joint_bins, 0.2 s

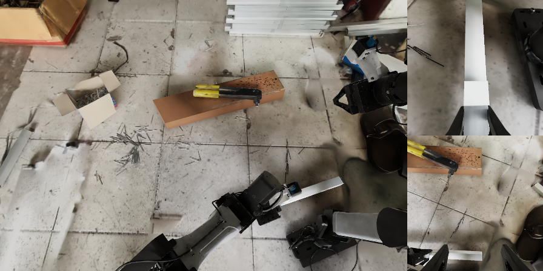R joints -29 81 102 -86 -14 -26, 271 -403 309, 47 1 -88, 0 -100 -2, 63. L joints -70 119 76 -7 16 15, 129 -206 48, -6 -68 -73, -100 4 4, 24. Camera 70 47 814, 41 -15 -90, -35 -94 0

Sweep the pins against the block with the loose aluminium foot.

128 128 128 128 128 128 172 130 133 129 132 128 129 0
